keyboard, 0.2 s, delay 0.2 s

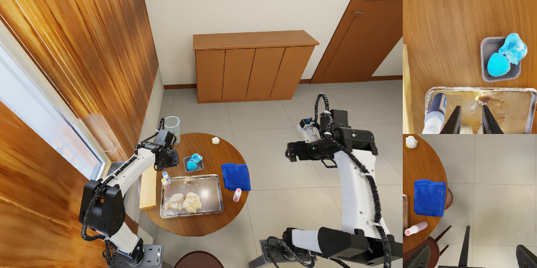R 365 560 384, -4 89 46, 100 1 6, 94. L -161 735 459, 15 93 34, 96 -21 15, 23. Camera 871, -2 75 66, 100 3 0

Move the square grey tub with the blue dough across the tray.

L> d8 f18 w22 k1 q1 l3 x1
